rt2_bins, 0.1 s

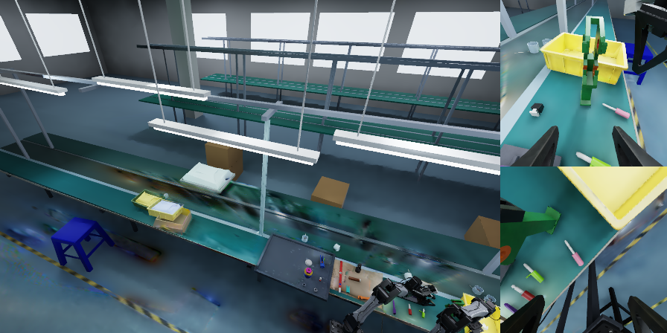R 192 -453 158, 10 -5 -99, -84 -54 -6, 91. L 310 -322 142, 4 -93 -36, -100 -6 6, 59. Camera -861 589 1754, 80 25 -54, 30 -95 0

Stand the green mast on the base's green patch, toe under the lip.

0 126 126 125 129 131 125 0 127 119 126 126 126 127 94
